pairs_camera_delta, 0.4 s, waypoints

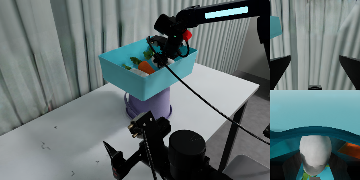R 120 -108 966, -22 54 81, -72 47 -51, 44. L -31 106 551, -73 -34 59, -68 45 -58, 96. Camera 648, -1 -84 -54

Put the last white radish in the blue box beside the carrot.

R: position x=-2 y=+10 z=+6 rotation rx=+0.4 ry=-0.1 rz=+0.6 grip=+12 | L: position x=-1 y=+1 z=+0 rotation rx=+0.2 ry=+0.0 rz=+0.0 grip=+1
